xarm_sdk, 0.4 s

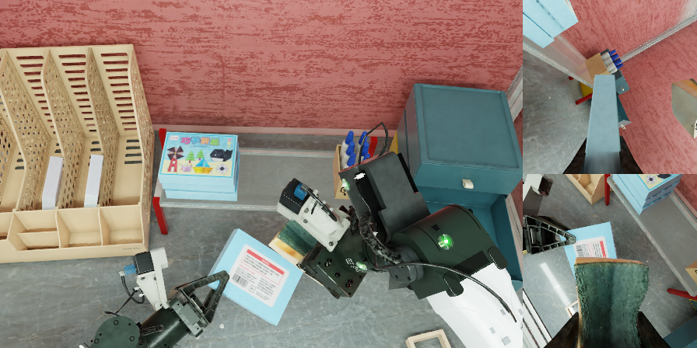R 290 -98 298, 33 43 -84, 83 -56 4, 48. L 297 42 183, 72 -70 3, -37 -34 87, 25. Camera -22 -14 925, 58 -1 -82, 2 -100 2
right.set_servo_cartesian([289.7, -97.8, 298.4, 177.2, -32.9, 57.4])
right.set_gripper_position(432)
left.set_servo_cartesian([297.2, 42.0, 182.6, 88.1, -30.0, 46.8])
left.set_gripper_position(229)

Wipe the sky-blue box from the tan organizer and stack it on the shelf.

right.set_servo_cartesian([289.2, -94.8, 264.7, 177.8, -27.5, 67.3])
right.set_gripper_position(381)
left.set_servo_cartesian([295.5, 40.1, 176.1, 89.4, 0.5, 45.2])
left.set_gripper_position(0)
